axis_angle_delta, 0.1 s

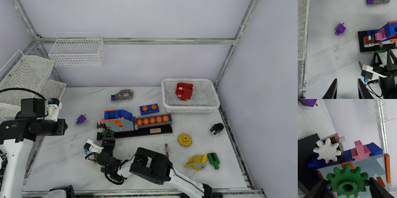R 310 166 89, 99 12 1, 3 -29 96, 67. L 251 326 269, 52 0 -85, 0 -100 1, 31. Camera -120 -41 891, 65 -2 -76, -2 -100 1

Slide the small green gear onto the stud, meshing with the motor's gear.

right position: 0.5 0.1 0.1; rotation: -0.98 -0.05 -0.19 0.4; gripper: 2.6
left position: 0.0 0.0 0.0; gripper: 3.1
